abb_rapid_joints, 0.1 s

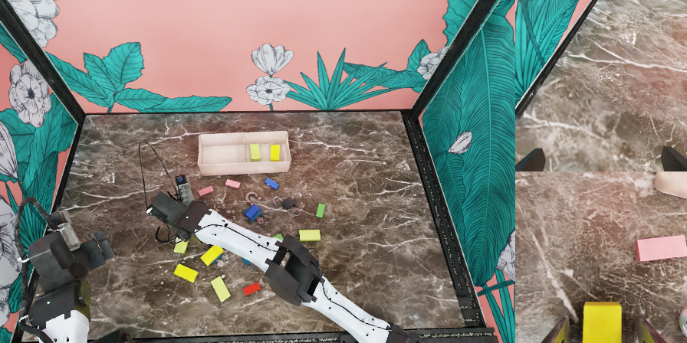R joints 60 155 140 -52 24 39, 369 176 18, 53 11 -84, 24 -97 3, 54. L joints 21 46 30 -26 1 0, 247 411 139, 68 31 -67, 41 -91 0, 91. Camera -10 3 920, 49 -2 -87, -3 -100 0
T_ROB_R: MoveAbsJ [60.1,154.6,140.3,-52.4,23.8,39.3], vmax, fine, tool0;
T_ROB_R: g_MoveTo 53.5;
T_ROB_L: MoveAbsJ [20.7,45.7,30.1,-26.0,0.6,-0.2], vmax, fine, tool0;
T_ROB_L: g_MoveTo 90.6;

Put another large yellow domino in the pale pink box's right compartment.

T_ROB_R: MoveAbsJ [60.1,153.4,138.2,-50.2,23.5,39.2], vmax, fine, tool0;
T_ROB_R: g_MoveTo 54.4;
